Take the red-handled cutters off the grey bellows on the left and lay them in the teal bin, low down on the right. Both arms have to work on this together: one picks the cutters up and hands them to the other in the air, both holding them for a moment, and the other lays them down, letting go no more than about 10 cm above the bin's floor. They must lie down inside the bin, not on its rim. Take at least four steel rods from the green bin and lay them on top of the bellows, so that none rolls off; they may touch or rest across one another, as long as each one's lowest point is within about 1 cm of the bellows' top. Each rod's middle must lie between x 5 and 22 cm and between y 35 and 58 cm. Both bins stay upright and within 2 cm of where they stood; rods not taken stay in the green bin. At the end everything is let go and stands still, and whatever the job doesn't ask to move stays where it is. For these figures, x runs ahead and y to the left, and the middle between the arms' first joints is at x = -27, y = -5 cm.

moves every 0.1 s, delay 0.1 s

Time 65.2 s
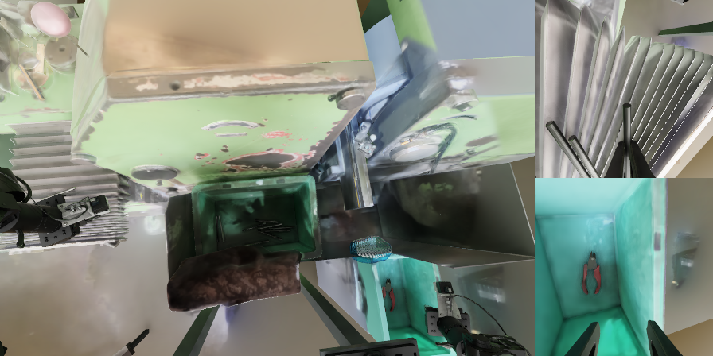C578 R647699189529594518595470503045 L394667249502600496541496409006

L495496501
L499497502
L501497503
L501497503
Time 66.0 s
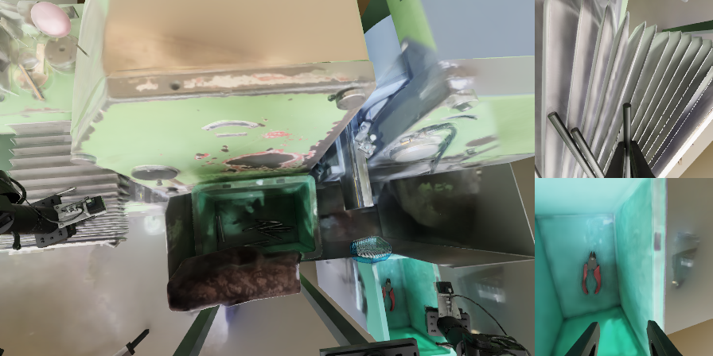C578 R647699189529594518595470503045 L392666249502600498541498409006

L501498501
L500498501
L500498500
L500498500
L500498500
L500498500
L500498500
L500498500
L500498500
L500498500
L500498500500500500517
L500498500500500500517
L500498500500500500513
hold
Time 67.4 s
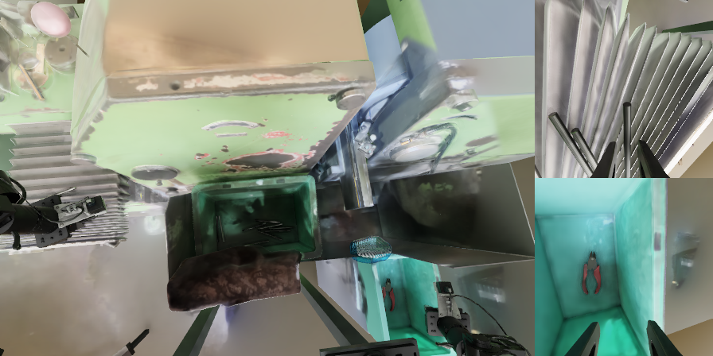C578 R647699189529594518595470503045 L392666249502600498541498409021

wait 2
L500495500
L500491500
L500481499
L500471499
L503457495
L507449492
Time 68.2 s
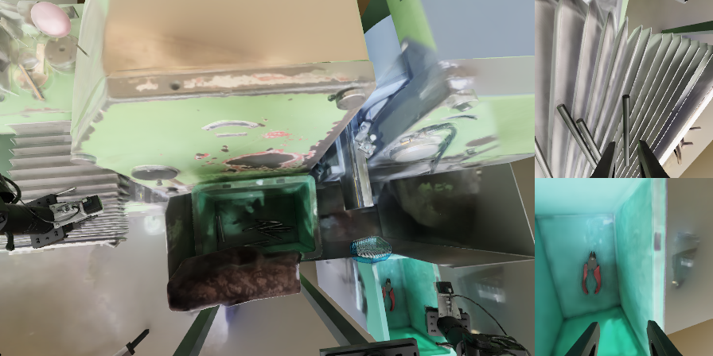C578 R647699189529594518595470503045 L392662249501600499541498409021

L511448486
L515453481
L516468480497500498500
L516481479496500497500
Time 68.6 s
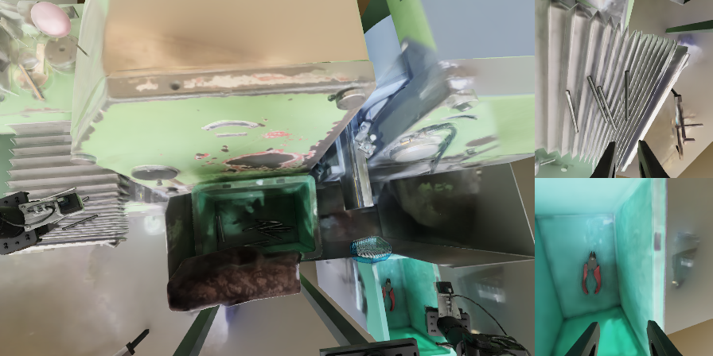C578 R647699189529594518595470503045 L393644249498600503541503409021

L514496482495500496500
L511504486495500496500
L508507489496500497500
L507507490496500497500
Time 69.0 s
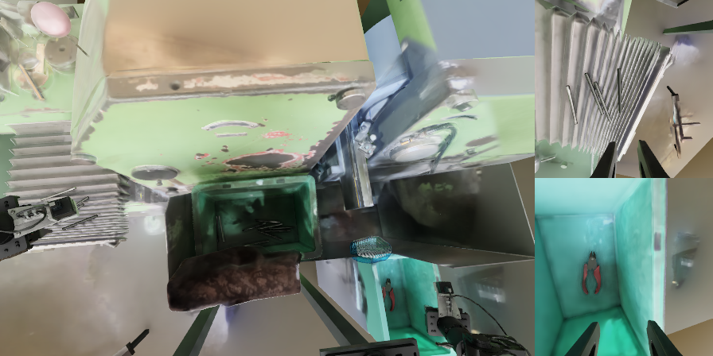C578 R647699189529594518595470503045 L395639247498600502541502409021

L507507491496500497500
L505505493497500498500
L503504495
L502503496
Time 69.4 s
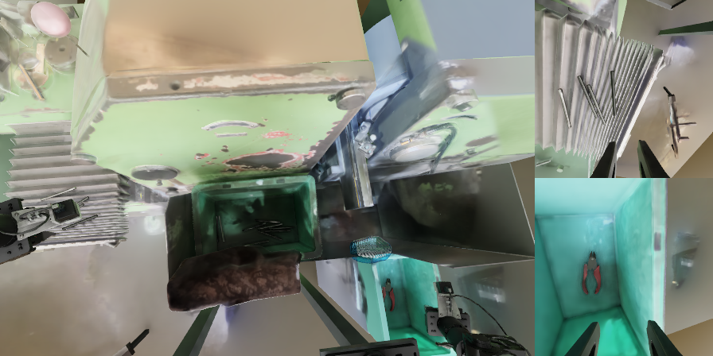C578 R647699189529594518595470503045 L396640245500600500541500409021

L501501498
hold
hold
hold
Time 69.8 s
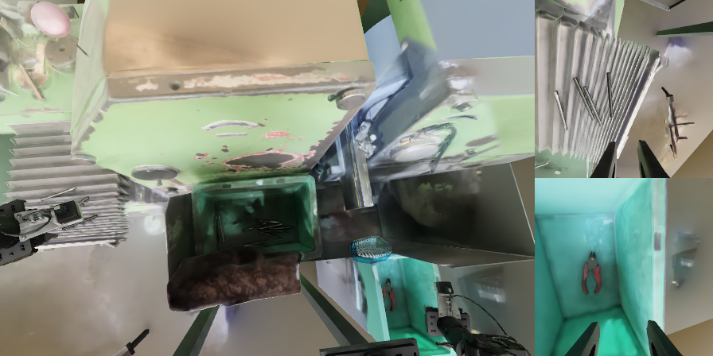C578 R647699189529594518595470503045 L397641244501600499541498409021

hold
hold
hold
hold
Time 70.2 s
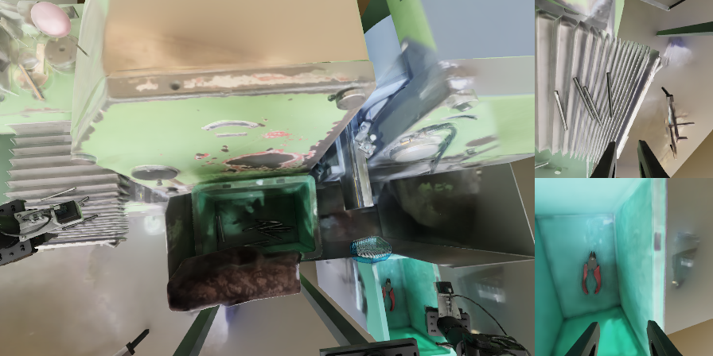C578 R647699189529594518595470503045 L397641244501600499541498409021

hold
hold
hold
hold
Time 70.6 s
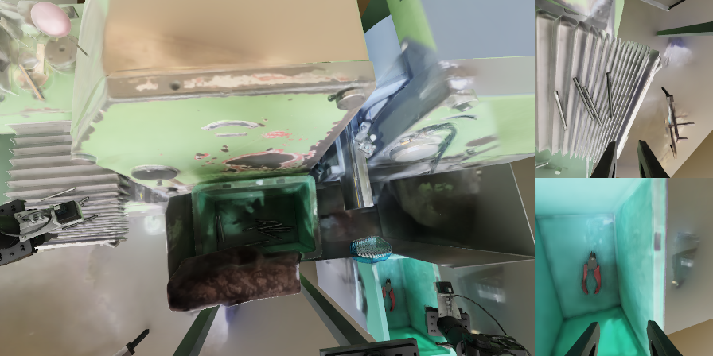C578 R647699189529594518595470503045 L397641244501600499541498409021

hold
hold
hold
hold
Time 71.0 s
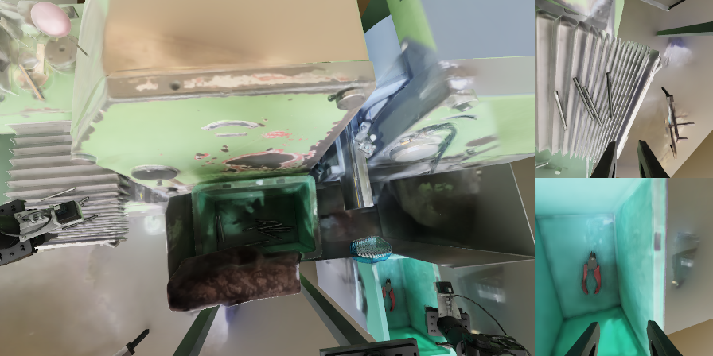C578 R647699189529594518595470503045 L397641244501600499541498409021

done
